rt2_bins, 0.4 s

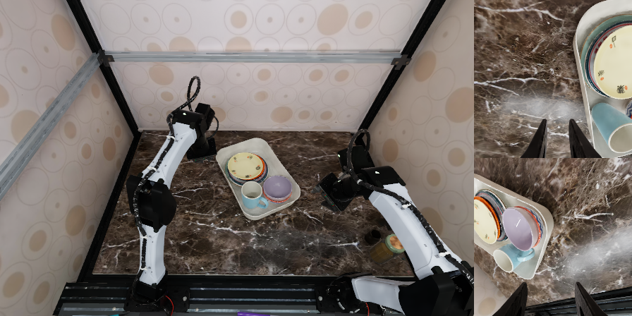R 268 -219 195, 31 30 -90, -64 -63 -44, 50. L 427 171 188, 21 -6 -97, 18 -98 10, 22. Camera -125 52 874, 63 0 -77, 1 -100 0

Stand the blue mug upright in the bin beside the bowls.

1 128 128 128 128 128 128 118 128 128 128 128 128 128 192
